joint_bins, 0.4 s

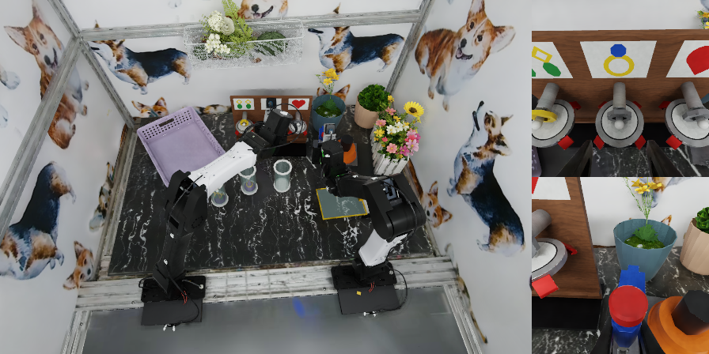R joints 14 93 40 33 16 7, 449 -233 141, 94 -3 -34, -3 -100 1, 20. L joints -45 122 109 -25 -33 -23, 473 -43 225, 86 -8 -50, -9 -100 1, 47. Camera -197 1 977, 52 -1 -85, -6 -100 -2

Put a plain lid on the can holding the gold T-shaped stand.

128 129 128 130 129 128 0 128 128 128 129 128 129 133
